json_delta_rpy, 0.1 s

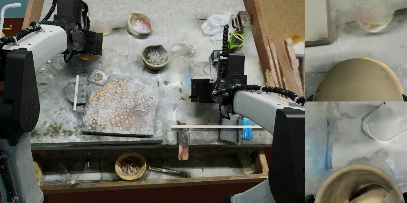R 381 -225 36, 56 1 -83, 2 -100 0, 94. L 538 168 53, 57 -7 -82, -10 -99 1, 84. Camera -3 -1 703, 45 -6 -89, -3 -100 6

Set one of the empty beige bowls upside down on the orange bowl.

{"left": {"grip": 0.78}}
